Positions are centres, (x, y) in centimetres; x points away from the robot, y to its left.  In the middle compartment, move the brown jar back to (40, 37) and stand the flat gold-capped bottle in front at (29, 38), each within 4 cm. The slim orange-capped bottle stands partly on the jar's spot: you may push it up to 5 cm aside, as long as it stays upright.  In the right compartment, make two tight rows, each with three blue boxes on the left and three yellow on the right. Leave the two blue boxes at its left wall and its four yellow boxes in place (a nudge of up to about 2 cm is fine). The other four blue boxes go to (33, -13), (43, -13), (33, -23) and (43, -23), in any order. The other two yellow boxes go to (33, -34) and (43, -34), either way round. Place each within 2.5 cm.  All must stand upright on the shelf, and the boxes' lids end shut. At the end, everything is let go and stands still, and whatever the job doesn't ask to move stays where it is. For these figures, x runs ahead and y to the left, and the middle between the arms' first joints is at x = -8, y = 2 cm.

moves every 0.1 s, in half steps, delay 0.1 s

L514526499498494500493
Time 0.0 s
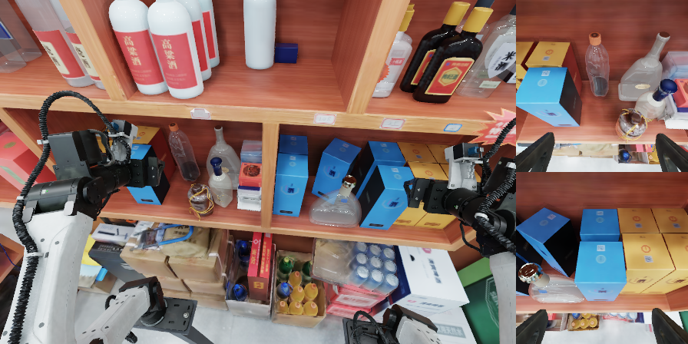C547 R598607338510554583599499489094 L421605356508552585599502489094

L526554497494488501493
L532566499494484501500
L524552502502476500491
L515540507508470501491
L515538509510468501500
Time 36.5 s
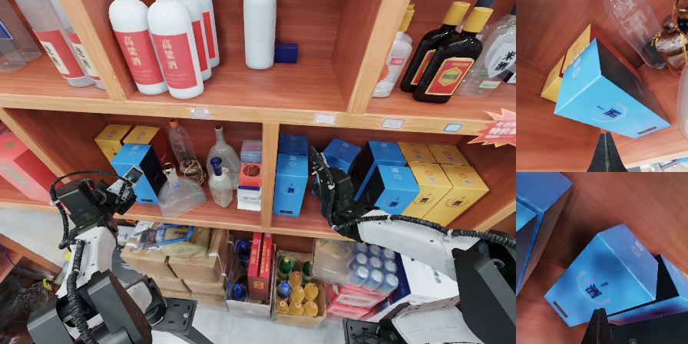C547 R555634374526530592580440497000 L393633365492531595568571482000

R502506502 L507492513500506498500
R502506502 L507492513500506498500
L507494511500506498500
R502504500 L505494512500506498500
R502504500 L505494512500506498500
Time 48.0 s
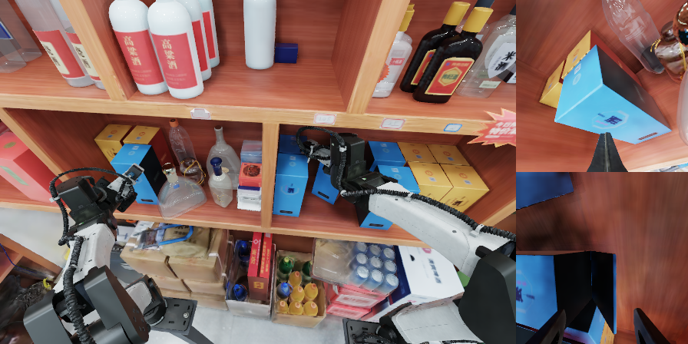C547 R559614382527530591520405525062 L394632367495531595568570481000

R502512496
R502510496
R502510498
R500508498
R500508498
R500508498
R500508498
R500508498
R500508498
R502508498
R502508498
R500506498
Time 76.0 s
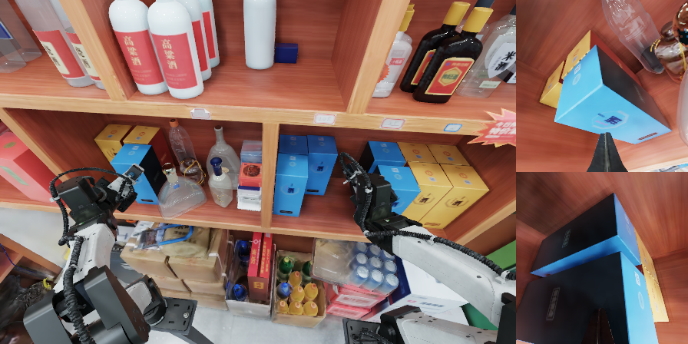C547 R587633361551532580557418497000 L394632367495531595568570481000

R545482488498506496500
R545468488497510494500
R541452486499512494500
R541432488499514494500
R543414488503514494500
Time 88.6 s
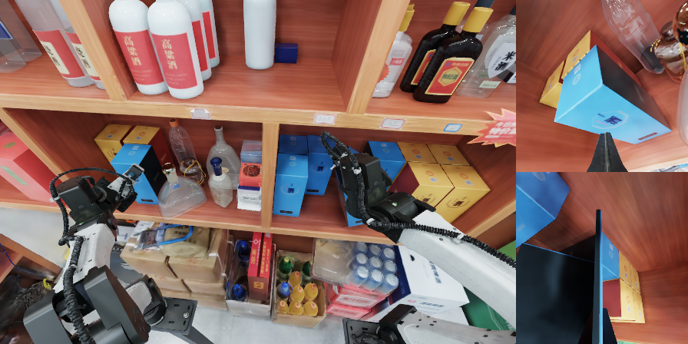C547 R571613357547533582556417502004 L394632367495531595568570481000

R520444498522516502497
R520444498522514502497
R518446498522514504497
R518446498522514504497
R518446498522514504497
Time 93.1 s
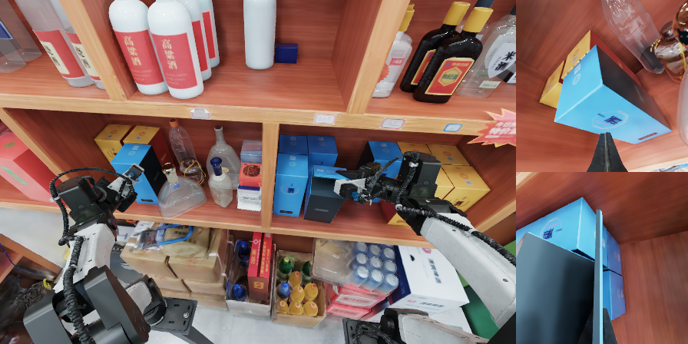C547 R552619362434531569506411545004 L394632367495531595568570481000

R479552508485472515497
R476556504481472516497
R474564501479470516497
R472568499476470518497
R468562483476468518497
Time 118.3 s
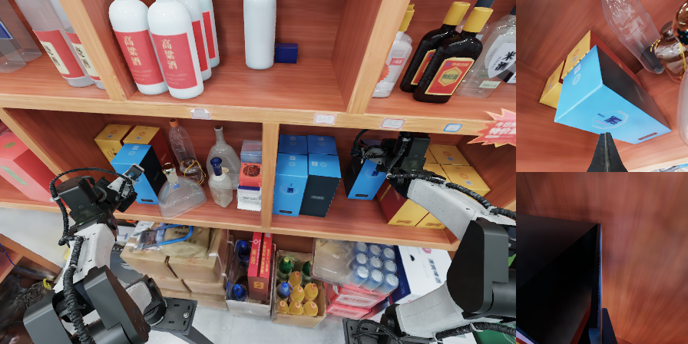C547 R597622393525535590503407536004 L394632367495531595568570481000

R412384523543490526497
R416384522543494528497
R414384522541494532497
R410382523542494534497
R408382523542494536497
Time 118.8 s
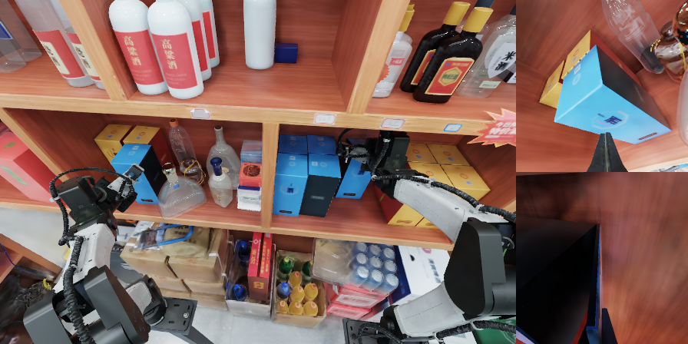C547 R588622394524535591504406535004 L394632367495531595568570481000

R406382523542494538497
R404382523542494540497
R406382523540494542497
R424382520540494540497
R439382518540492540497
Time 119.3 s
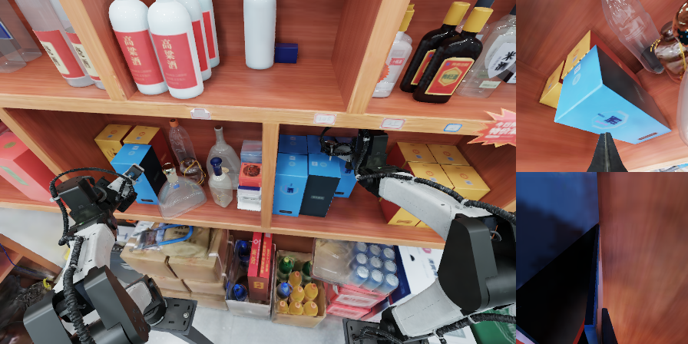C547 R578622396527535590507406534004 L394632367495531595568570481000

R439410516532488539497
R439438514522488536497
R453466509510490523497
R466494503499494512497
R478496500498496500497
R492496499497500490497
R492496499497500492497
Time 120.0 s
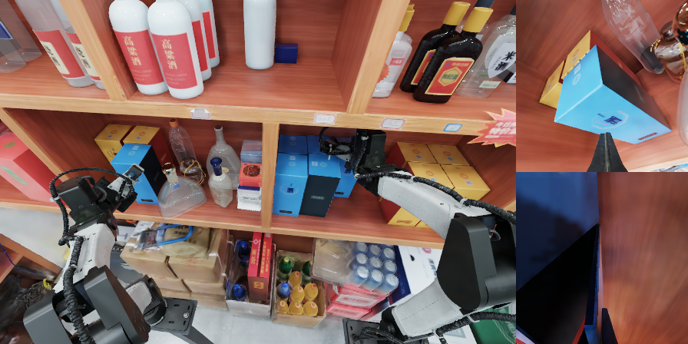C547 R578622396528535589505407535004 L394632367495531595568570481000

R488496499497498494497
R488496499
R488496499
R488496499
R488496499
R488496499
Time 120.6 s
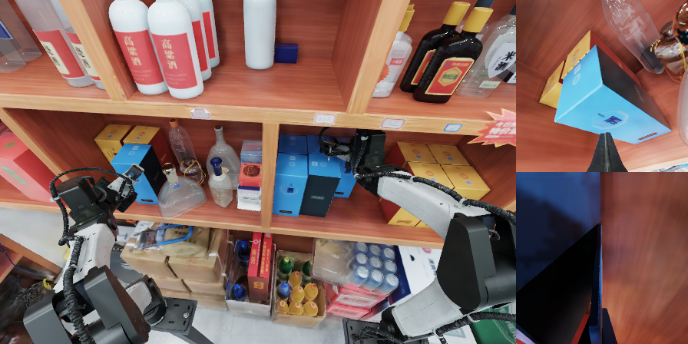C547 R578622396528535589504407535004 L394632367495531595568570481000

R488496499
R488496499
R490496501
R490496501
R496498502500498500497
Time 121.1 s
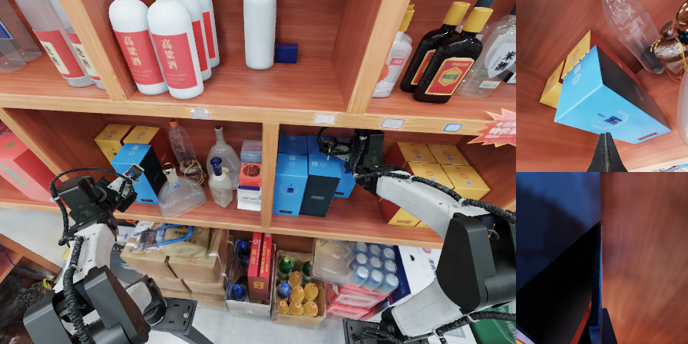C547 R578622396530535589504407536004 L394632367495531595568570481000

R502498502
R502498502502498500515
R500498502502498500515
R502498502502498500512
R512496501
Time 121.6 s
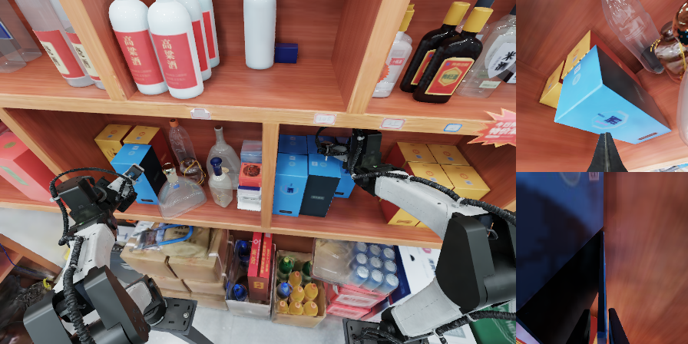C547 R575623396528536589503407536017 L394632367495531595568570481000

R520494502
R520494502
R517496490510502501500
R514496479518502498500
R506492457518502500500
R502476436516504500500
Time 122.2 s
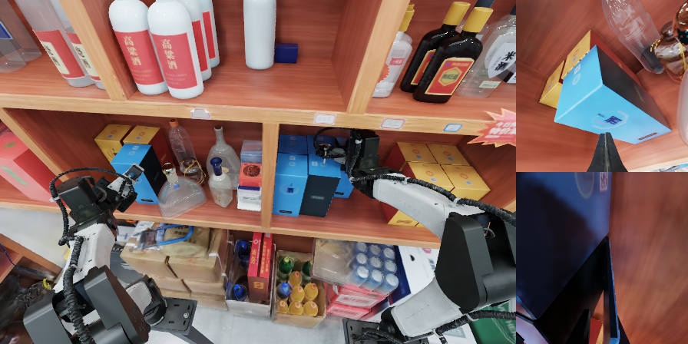C547 R575626394529533590501406535017 L394632367495531595568570481000

R496450434521504512495
R494436440526508524495
R502432460534512539491
R511432473541516550494
R531442505537518549491
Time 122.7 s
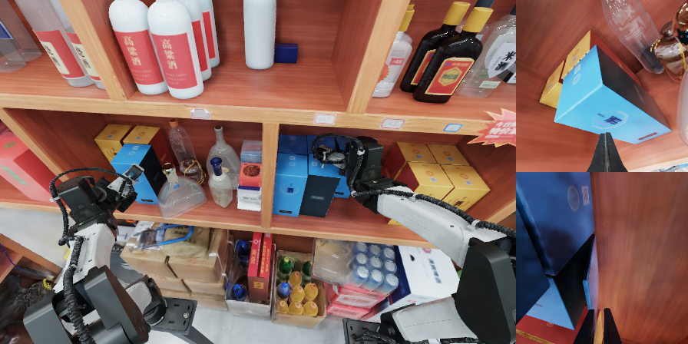C547 R570617387526526593512404524005 L394632367495531595568570481000

R539446532537518545500
R538478540517516534500
R535506545503514528500
R539538526486512523500
R539564508474510523500
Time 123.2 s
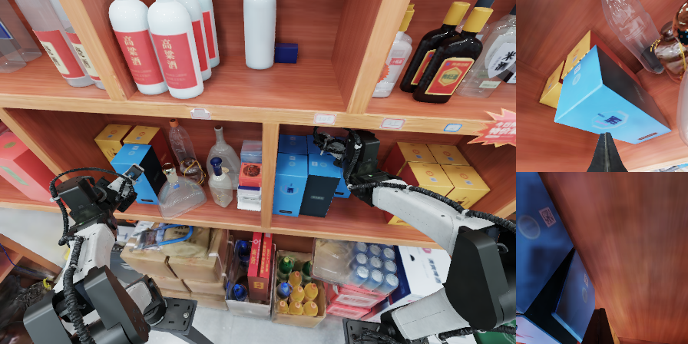C547 R570617393527525593529406517000 L394632367495531595568570481000

R536578498478508518500
R532584497485506513500
R530584497491506511500
R530600495493506509500
R529600493488504505500
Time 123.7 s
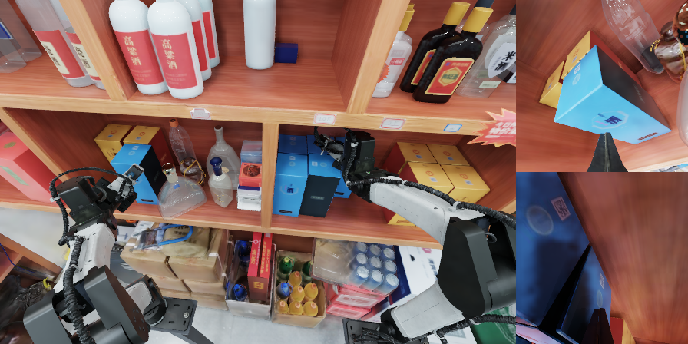C547 R571622394527529592535408518000 L394632367495531595568570481000

R527604491482504504500
R524580482474502503500
R521554472472502501500
R522522456472504505514
R524488439475504510506
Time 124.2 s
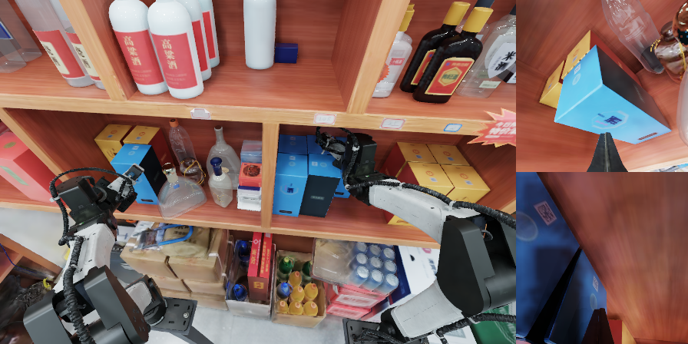C547 R572622394527527592537409516003 L394632367495531595568570481000

R535488406485510530506
R539480386501514548500
R544482373514520563510
R546502369515522569507
R548516375513522571510
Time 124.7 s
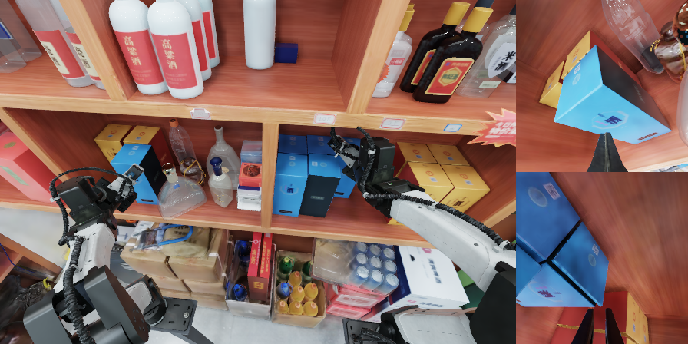C547 R575617375526534590558419514014 L394632367495531595568570481000

R546520377513522573507
R560524376513524573510
R568528375513524575507
R583542383511520569508
R588554395508514564505
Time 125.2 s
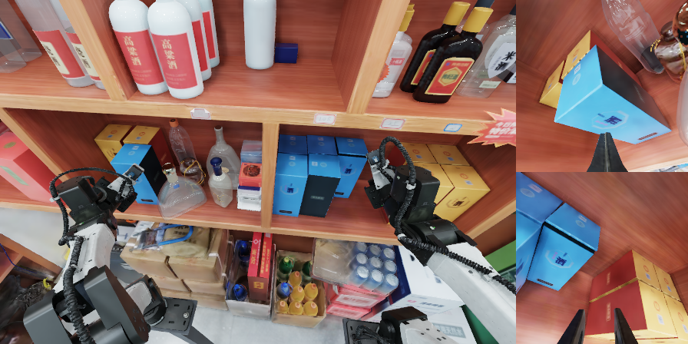C547 R586617352524532591586449495029 L394632367495531595568570481000

R584562417503506552505
R568564437500496542500
R554562453502488536500
R548558457503484532500
R548556459505482530500
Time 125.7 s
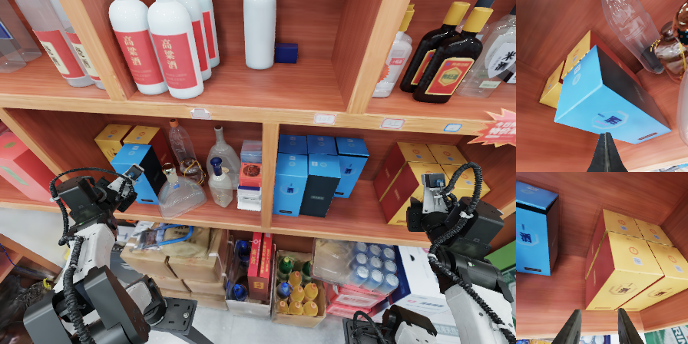C547 R606624339527536589594470484033 L394632367495531595568570481000

R550546459509480527500
R562548456511480527505
R574550453513480527506
R583546448516480525506
R589536447520480522500
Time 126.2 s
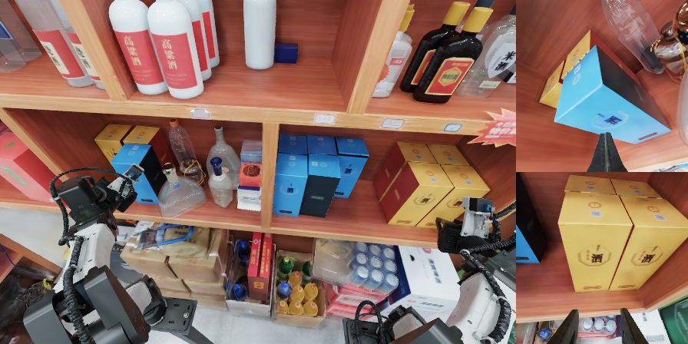C547 R627639328519543588598496481039 L394632367495531595568570481000

R593516449524480516500
R597500448525482510500
R591502445523484512500
R583514442520488518500
R538506458517490514500
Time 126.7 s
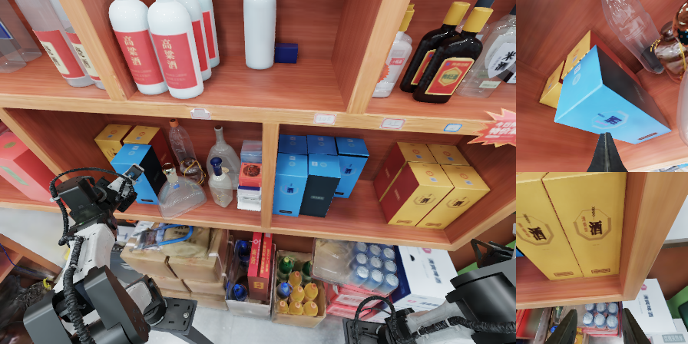C547 R653648318510540591599509486041 L394632367495531595568570481000

R499494474517494510500
R470480485515496509500
R475478488515498509500
R479480488513500509500
R481480488513500509500
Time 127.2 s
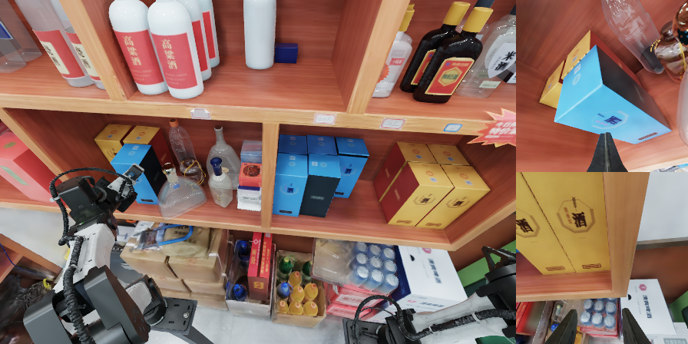C547 R656650316506539592599510489041 L394632367495531595568570481000

R483480486513502509500
R483480486513502511500
R485480487513502511500
R485480485513502511500
R485480485513502509500
R485480485513502509500
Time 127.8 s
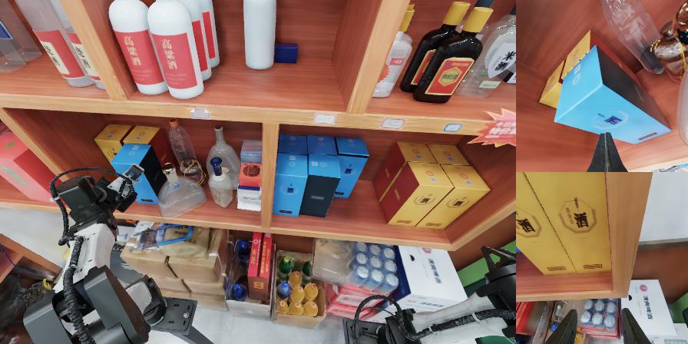C547 R655650316506538592599510490041 L394632367495531595568570481000

R487480485513502509500
R487480485513502511500
R487480485511504511500
R487480485511504511500
R487480485511504509500
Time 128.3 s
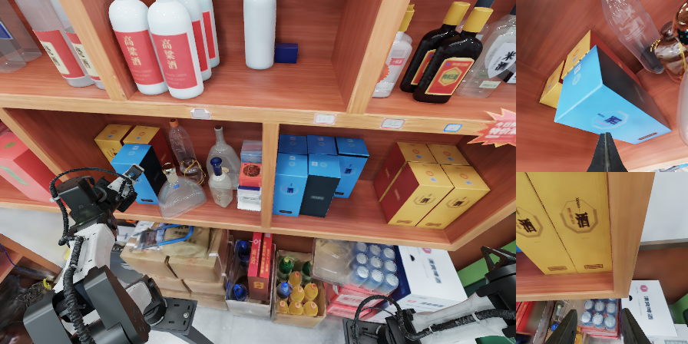C547 R655649316505538592599510490041 L394632367495531595568570481000

R487480485511504509500
R487480485511504509500
R488480485511504509500
R488480485511504509500
R487480485511504509500
R487480485511504509500
R487480485511504509500
R487480485511504509500
R454464504512502501500
R422450524511500493500
R390436545510500483488
R383428562509498473488
R388432565505500469484
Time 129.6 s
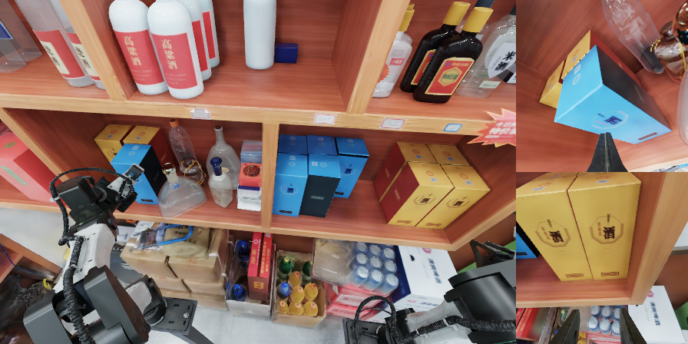C547 R641642320506534594599507492033 L394632367495531595568570481000

R398438564503506468490
R408444561501512470486
R415450557499516472491
R433456555499520474492
R451464553500524476500
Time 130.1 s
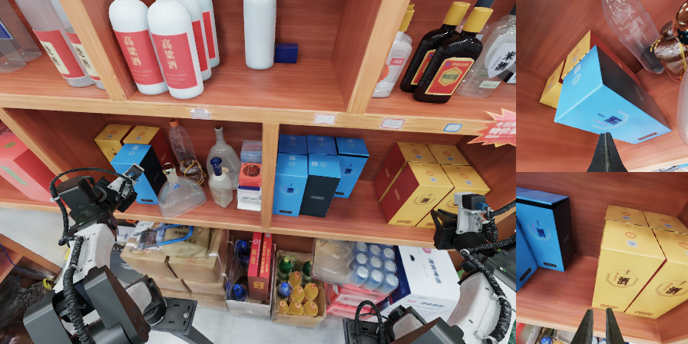C547 R609627336501530595598482504009 L394632367495531595568570481000

R465474558500526478500
R474470563501528474500
R476456579507526467494
R475436597514526462494
R477426619520524460500
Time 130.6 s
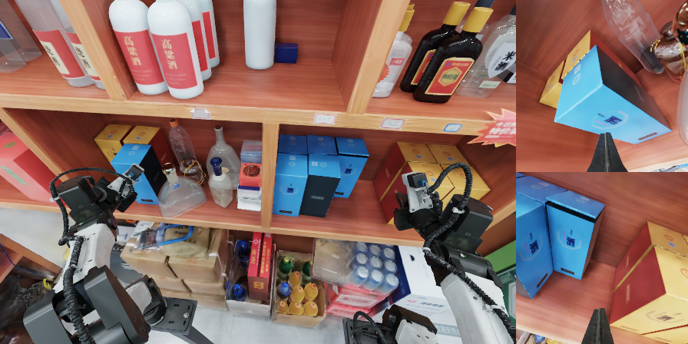C547 R592627348500536593595471511000 L394632367495531595568570481000

R474420629524522457500
R477416633528520459500
R475410635530518459500
R487420634531518471500
R497438633530518479500
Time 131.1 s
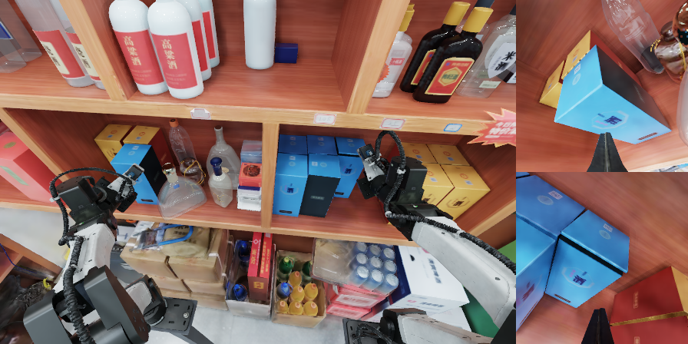C547 R577625376506537593585450515000 L394632367495531595568570481000

R509454618527518487500
R510460605525516492500
R511452569526514495500
R500500500500500500500
hold
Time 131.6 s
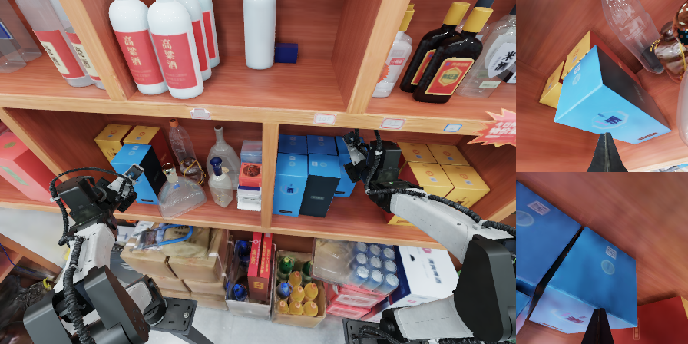C547 R576628387510538592583446514000 L394632367495531595568570481000

hold
hold
R503500486
R499500472
R498502460
R500500454
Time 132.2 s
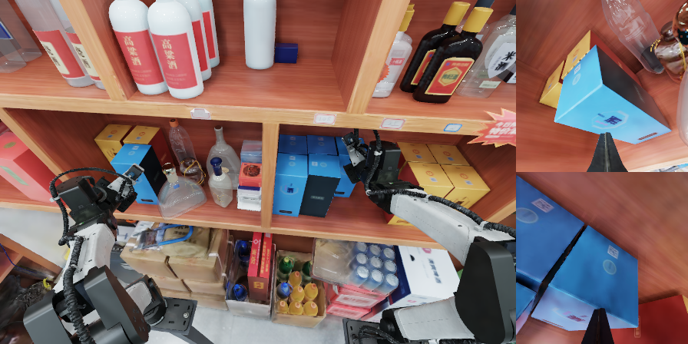C547 R576629385509540591583446515000 L394632367495531595568570481000

R502478460510506499500
R507458465516510498500
R514440475520514500500
R522436480522518498500
R525454486518518498500
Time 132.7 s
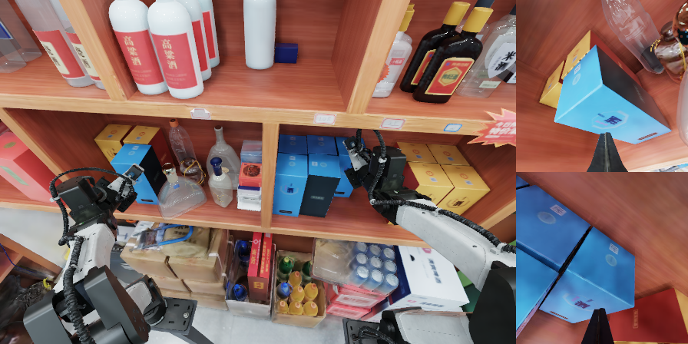C547 R574623379508535593583446513000 L394632367495531595568570481000

R521470490514516499500
R519478492512514501500
R517480492510512501500
R517480492510512501500
R517480492510512501500
